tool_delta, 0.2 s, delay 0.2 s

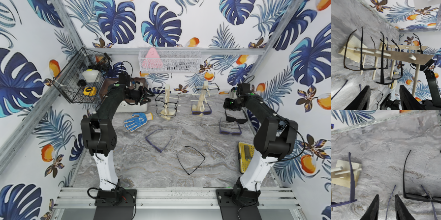R 420 662 563, -4 85 53, 98 14 -15, 26. L -86 561 547, 80 51 31, 51 -86 9, 47. Camera 794, 0 78 62, 100 0 0

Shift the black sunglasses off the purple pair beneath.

R502531525493491494501 L500500500500500500501
